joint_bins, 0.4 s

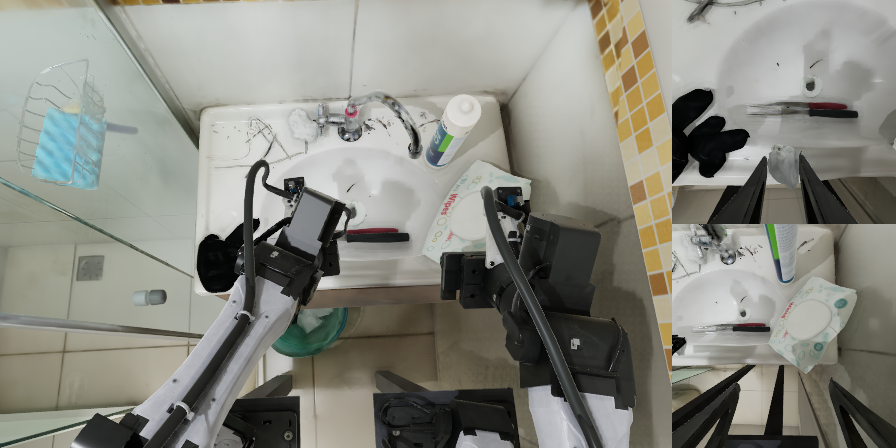R joints -10 56 48 -54 -5 -8, 238 -196 163, 48 1 -88, 0 -100 -1, 90. L joints -27 87 47 -31 -4 -31, 283 42 58, 33 -8 -94, 7 -99 11, 31. Camera 136 12 769, 26 -2 -97, -4 -100 1

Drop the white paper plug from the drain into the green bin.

128 128 128 128 128 128 249 137 93 106 107 138 115 69
